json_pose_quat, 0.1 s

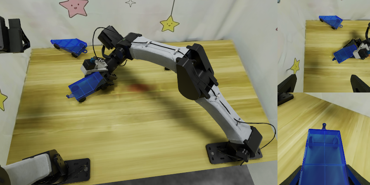R 317 199 44, -38 75 -54, 86 50 9, 71. L 274 348 315, 50 -2 -86, 0 -100 2, 92. Camera -38 87 631, 44 -11 -89, -12 -99 6
{"right": {"position": [0.317, 0.199, 0.044], "rotation": [0.395, -0.421, -0.770, -0.272], "gripper": 0.071}, "left": {"position": [0.274, 0.348, 0.315], "rotation": [0.009, 0.965, 0.001, 0.261], "gripper": 0.092}}

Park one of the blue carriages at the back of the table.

{"right": {"position": [0.312, 0.195, 0.084], "rotation": [0.396, -0.423, -0.769, -0.269], "gripper": 0.030}}
